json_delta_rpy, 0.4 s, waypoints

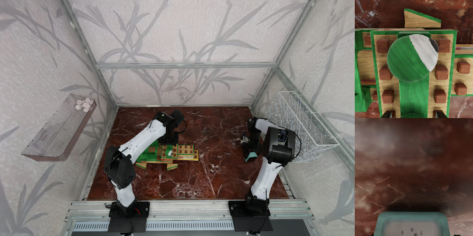R 276 -400 33, -42 -5 -91, 14 -99 -1, 63. L 294 103 173, 15 0 -99, -5 -100 -1, 37. Camera -116 56 886, 64 0 -77, -1 -100 -1

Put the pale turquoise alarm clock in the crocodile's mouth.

{"right": {"position": {"x": 12.6, "y": 60.9, "z": 28.3}, "rotation": {"roll": 21.2, "pitch": -14.2, "yaw": 11.6}, "grip": 0.23}, "left": {"rotation": {"roll": 0.0, "pitch": 0.1, "yaw": -0.5}}}
